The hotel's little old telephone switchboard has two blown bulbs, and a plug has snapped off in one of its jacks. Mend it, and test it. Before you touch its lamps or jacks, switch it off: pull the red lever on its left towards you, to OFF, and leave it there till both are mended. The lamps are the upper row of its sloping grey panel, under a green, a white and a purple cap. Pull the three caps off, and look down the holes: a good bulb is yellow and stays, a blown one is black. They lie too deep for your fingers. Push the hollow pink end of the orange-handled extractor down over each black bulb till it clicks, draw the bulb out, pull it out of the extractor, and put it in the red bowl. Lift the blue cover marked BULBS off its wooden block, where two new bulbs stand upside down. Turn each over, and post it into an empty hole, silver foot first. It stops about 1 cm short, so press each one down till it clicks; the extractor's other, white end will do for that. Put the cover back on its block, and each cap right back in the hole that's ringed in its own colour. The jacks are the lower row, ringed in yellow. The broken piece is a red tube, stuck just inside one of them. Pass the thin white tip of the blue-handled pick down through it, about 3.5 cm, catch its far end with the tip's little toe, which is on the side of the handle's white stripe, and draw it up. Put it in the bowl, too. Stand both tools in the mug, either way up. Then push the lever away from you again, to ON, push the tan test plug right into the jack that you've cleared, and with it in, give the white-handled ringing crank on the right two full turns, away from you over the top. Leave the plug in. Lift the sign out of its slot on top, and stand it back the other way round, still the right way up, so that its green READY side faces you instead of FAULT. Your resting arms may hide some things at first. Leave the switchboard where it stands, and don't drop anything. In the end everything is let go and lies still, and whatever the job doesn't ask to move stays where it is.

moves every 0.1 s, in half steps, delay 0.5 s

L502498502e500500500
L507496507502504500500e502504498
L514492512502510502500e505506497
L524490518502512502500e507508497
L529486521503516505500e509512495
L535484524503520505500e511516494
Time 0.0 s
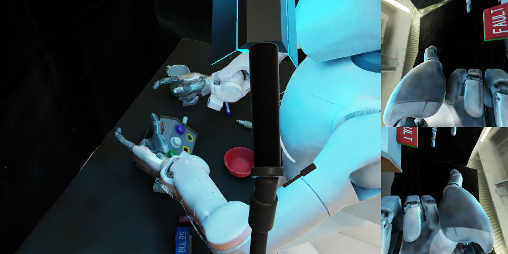C547 R482706479429492430565455439095e598667521 L465698439484485598409541491097e525664333

L541484524501520506500e513516494
L545484523501522508500e513518492
L547484521498524510500e516518490
L548488517494524513500e518520489
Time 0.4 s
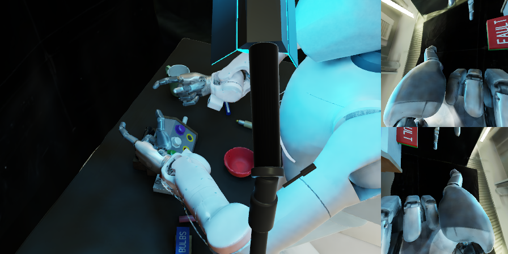C547 R482706479429492430565455439095e598667521 L470695443494483598408539502097e526665333

L549494513492524515500e520520489
L547500509488524514500e522520487
L542506502483522518500e524520487
L537514496481520521500e524520487
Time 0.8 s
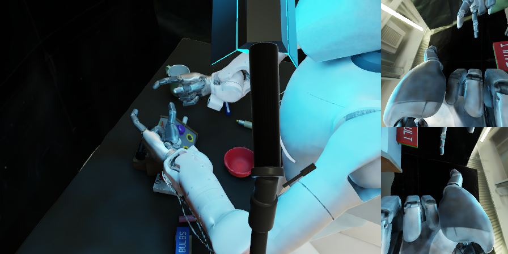C547 R482706479429492430565455439095e598667521 L480691448513483598407533518097e529669331

L532524491477518521500e524518487
L523532483472514522500e526518486
L512538475470510524500e526516486
L503546470466506523500e526514486
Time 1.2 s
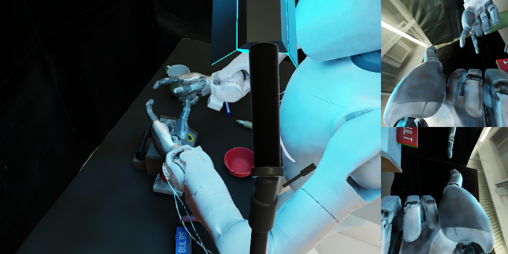C547 R482706479429492430565455439095e598667521 L490690451532495595408523532097e534674329

L494550463464504523500e526514486
L485552453464500523500e526512486
L478554448462496523500e526510486
L471552441461494520500e524510486
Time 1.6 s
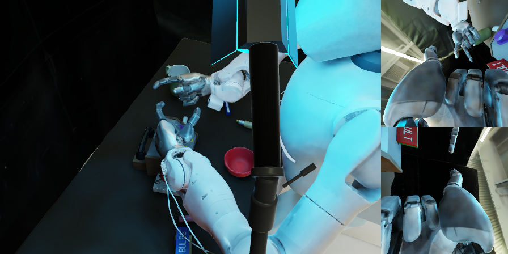C547 R482706479429492430565455439095e598667521 L495697448541521589409514539097e540677326

L467546436463492519500e522508487
L465542436465490519500e522506487
L465536436467490517500e520504489
L469530441472490514500e516504490
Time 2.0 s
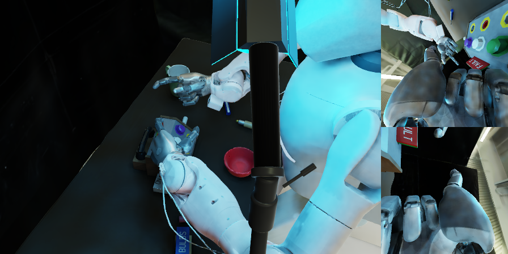C547 R482706479429492430565455439095e598667521 L492709438534553578407508536097e545680323

L472524445476492511500e513502492
L477516454480492509500e511502494
L483510467485494506500e509502495
L493506481491498503500e504502499
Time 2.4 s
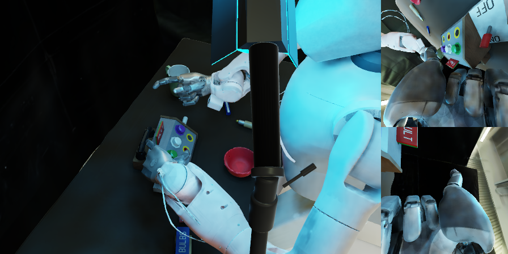C547 R482706479429492430565455439095e598667521 L485718424520576561404503528097e550682320

L497502493e502500498
hold
hold
hold
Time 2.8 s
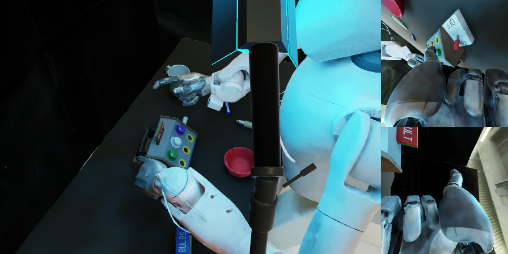C547 R482706479429492430565455439095e598667521 L479722415511586550402500522097e552682319

hold
R505504495514492504500 L500508500500500500480
R508508489527486510500 L500516502500500500480
R507506491528486512495 L501516506500500500476
R510506489529484510495 L501514506500500500483
R510508489531484511495 L501514504500500500477
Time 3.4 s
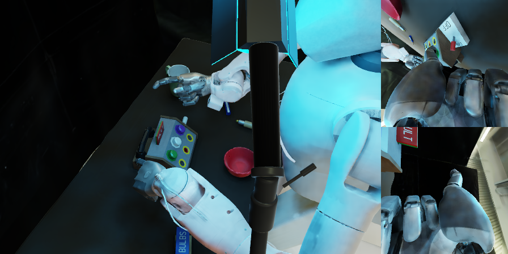C547 R482706479429492430565455439095e598666521 L479722414510587549402500522097e553682319

R510508489530484513500e504506499 L501514504500500500483
R508506489528484512500e506508499 L504524511500500500495
R509510491529486508500 L507530517
R510508489531484511494 L509532520
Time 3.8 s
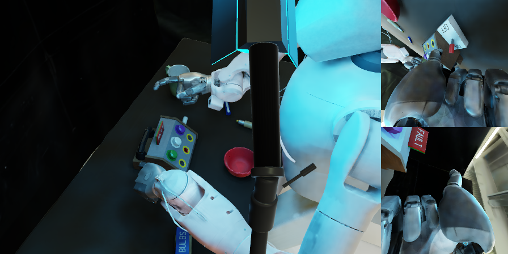C547 R484707476438503422575474439090e597665521 L479726414511587548402500522058e553683320

R509508491528484512494 L509532520
R510506489529484510500 L508514511
R508506489531486511500 L510496502
R507506491530486513494e502500500 L517492496
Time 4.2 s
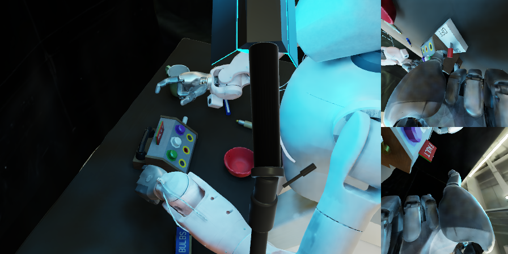C547 R486709474447517417584495446087e596664521 L480731416511587548402500521040e553685321

R508508489529484510494e504502501 L523492495
R509510491529486510495 L525496494
R509508491529484510500 L528500492
R510508489529484510500 L527504494
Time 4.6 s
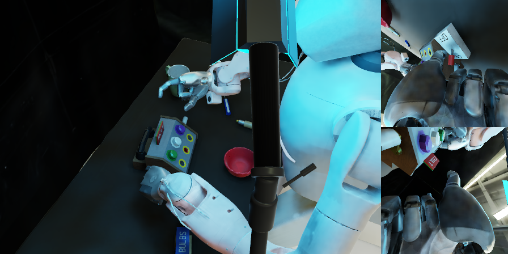C547 R488711472455532417589514457080e595662522 L482735419511587548402500522040e554687323

R508506489530484513500 L525508494
R508506489531484511495 L521510495
R508506489529486510495 L517512496
R508506489528486512495 L509506497
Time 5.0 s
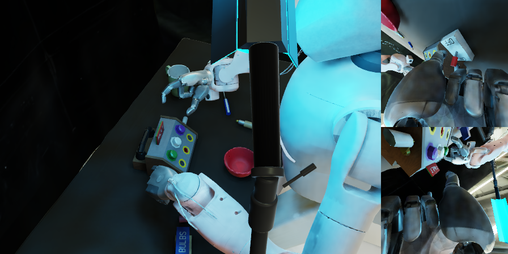C547 R490712469462547421592530473071e594660522 L487733417511587548402500522040e557686320

R510506487530484513500
R510506487529484510500 L495480491
R508506489529484510500e496488501 L491460482
R508508489531484511494 L494460499506506515500
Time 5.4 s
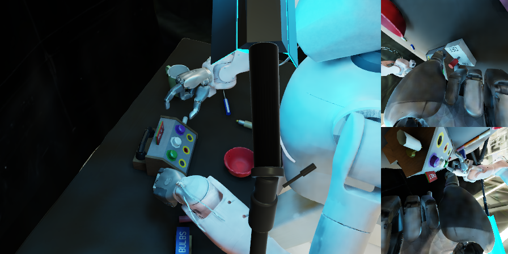C547 R492714467466562429591542493065e592656522 L492735416511587548402500521040e559685317

R508508489529486510494 L499468518510510530500
R508506489528484512500 L507474535513514536500
R510506489528484512500 L511476546516518541500
R510506489529486510495 L513476550516520543500
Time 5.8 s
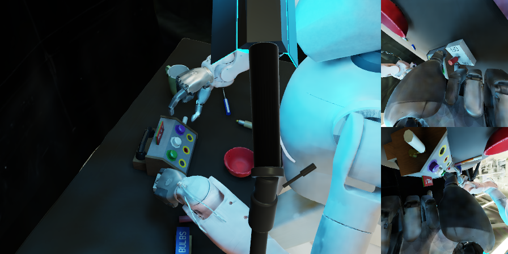C547 R494716464468574441586549515062e590652523 L491731414511587549402500521040e559684316

R508506489531484511494 L511478550516518543500
R508506487531484511495 L509476550518518543500
R510508487529486510500 L511476550518518543500
R505504495515492506500 L506486527509510524500e482498509
